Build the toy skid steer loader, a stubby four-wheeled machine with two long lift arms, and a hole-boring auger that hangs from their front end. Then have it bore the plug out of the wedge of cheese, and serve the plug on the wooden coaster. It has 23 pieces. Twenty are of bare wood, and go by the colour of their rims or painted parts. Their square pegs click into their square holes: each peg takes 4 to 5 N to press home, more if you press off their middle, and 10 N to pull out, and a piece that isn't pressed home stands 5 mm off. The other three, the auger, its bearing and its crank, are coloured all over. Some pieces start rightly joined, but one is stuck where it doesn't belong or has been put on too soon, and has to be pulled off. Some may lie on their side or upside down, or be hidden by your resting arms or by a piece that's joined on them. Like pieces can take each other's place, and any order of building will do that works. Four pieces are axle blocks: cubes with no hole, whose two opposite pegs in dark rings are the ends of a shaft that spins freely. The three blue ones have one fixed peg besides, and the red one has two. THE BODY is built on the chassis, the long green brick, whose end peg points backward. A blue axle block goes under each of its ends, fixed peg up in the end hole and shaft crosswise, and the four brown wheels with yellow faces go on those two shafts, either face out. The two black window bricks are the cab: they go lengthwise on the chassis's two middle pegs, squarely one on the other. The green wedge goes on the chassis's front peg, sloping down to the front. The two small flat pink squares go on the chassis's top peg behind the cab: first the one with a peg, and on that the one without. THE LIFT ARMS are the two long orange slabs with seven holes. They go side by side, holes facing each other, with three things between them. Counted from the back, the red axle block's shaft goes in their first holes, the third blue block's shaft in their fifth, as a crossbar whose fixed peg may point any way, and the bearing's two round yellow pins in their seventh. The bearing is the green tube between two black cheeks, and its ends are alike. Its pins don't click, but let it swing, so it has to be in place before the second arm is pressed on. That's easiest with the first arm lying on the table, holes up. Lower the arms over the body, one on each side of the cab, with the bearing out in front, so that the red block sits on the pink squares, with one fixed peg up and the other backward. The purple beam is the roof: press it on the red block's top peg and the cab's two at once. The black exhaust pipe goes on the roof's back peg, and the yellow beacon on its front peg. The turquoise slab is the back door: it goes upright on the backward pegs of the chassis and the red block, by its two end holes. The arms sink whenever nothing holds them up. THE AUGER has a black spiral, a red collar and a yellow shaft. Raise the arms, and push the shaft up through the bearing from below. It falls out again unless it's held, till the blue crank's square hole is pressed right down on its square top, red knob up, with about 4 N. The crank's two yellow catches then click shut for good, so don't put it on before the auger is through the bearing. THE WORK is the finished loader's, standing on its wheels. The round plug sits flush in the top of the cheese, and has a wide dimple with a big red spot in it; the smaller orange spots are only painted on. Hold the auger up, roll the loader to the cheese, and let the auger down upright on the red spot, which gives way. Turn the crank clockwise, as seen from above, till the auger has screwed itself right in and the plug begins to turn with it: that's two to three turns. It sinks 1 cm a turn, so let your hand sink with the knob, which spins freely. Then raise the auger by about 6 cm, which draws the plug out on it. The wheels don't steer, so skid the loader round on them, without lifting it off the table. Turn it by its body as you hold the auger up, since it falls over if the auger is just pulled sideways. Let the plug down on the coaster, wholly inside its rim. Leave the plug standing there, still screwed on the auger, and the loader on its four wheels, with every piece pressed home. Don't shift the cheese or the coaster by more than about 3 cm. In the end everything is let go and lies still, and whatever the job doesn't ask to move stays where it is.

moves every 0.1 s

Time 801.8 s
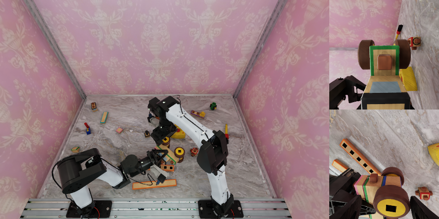C550 R498677349491599491571513570074 L504684335588505547496600496031

R514461505514511498500 L474516510482493509490
R520460504519516497494 L464513515476490510490
R525453504525519498494 L459510517473488509490
R532452504528520499500 L458519515470488510490
R536455506529522499500 L459531513467489512490
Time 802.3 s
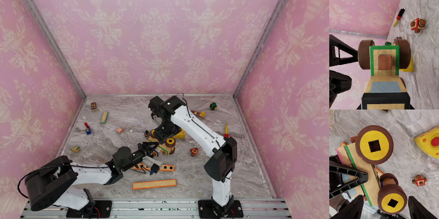C550 R503667345494600506580502560069 L491679344580517558496597477031

R539466508530522500500 L460534512466490513490
R539475509530523500500 L462529512466491511490
R540484510530523500500 L464523510467491509490
R537486513532523501500 L464521508467491508490
R534491516533523502500 L464522505467492508490
